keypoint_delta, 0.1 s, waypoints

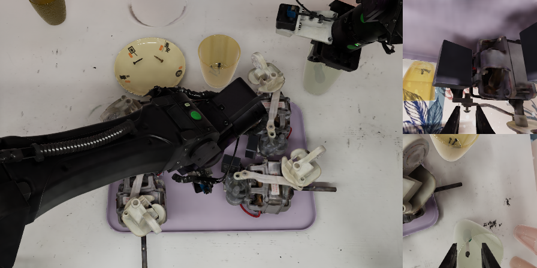R 209 584 455, -26 90 36, 23 -30 93, 26. L -41 622 341, -23 72 65, -94 1 -34, 17. Camera 728, 0 90 44, 100 0 0

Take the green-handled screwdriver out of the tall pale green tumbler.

R502509503497501491499500500 L500500500504500502496500499
